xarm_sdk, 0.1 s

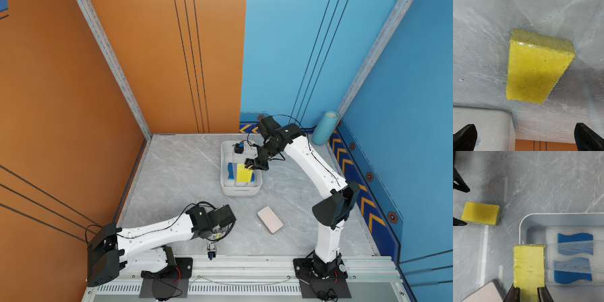R 324 -16 248, -1 58 -81, 100 1 0, 14. L 152 123 90, 40 -4 -92, -6 100 -7, 92. Camera -113 56 881, 64 1 -77, 1 -100 -1
right.set_servo_cartesian([323.5, -16.3, 248.1, -179.8, -35.6, 90.6])
right.set_gripper_position(128)
left.set_servo_cartesian([151.8, 123.3, 89.6, -175.7, 23.1, -174.7])
left.set_gripper_position(831)

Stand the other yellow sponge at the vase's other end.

right.set_gripper_position(107)
left.set_servo_cartesian([149.5, 133.7, 85.2, -180.9, 23.5, -178.2])
